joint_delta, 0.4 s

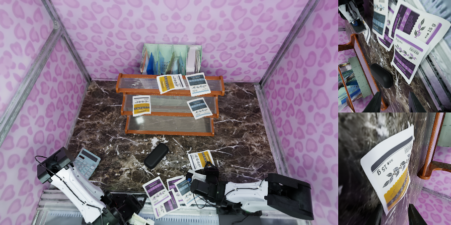R joints 75 72 10 -8 54 -26, 174 -180 25, 83 -2 -55, 55 2 83, 36. L joints -133 60 32 -62 -48 0, 2 123 105, 55 -49 -67, -50 45 -74, 36. Camera -97 1 973, 52 2 -85, 4 -100 -1

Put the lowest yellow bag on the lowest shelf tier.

R444509491596453404501
